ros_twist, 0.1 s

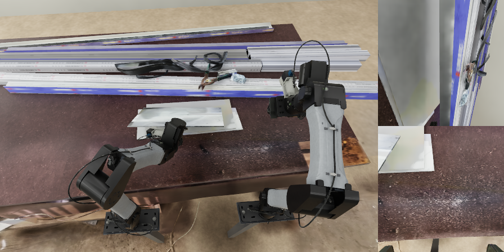R 281 -305 369, 48 0 -88, 0 -100 0, 76. L 366 70 177, 83 -11 -55, 55 -1 84, 4. Camera -142 37 970, 53 -3 -84, -7 -100 -1

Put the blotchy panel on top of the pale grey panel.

right_twist: {linear: {x: 0.000, y: 0.000, z: 0.000}, angular: {x: 0.00, y: 0.00, z: 0.00}}
right_gripper: {position: 0.076}
left_twist: {linear: {x: 0.056, y: -0.119, z: -0.014}, angular: {x: 0.01, y: -0.07, z: -0.01}}
left_gripper: {position: 0.000}
